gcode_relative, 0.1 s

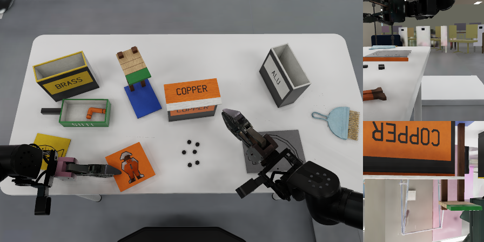R 449 -122 144, 77 64 0, 0 0 100, 23. L 297 192 53, -1 -99 -15, 0 15 -99, 4. Camera 145 8 848, 37 -1 -93, 0 -100 1

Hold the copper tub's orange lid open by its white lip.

T1 G91 G1 X8.2 Y5.1 Z-0.4 A0.0 B0.0 C0.0 S24.0
T2 G91 G1 X0.0 Y0.0 Z0.0 A0.0 B0.0 C0.0 S0.0
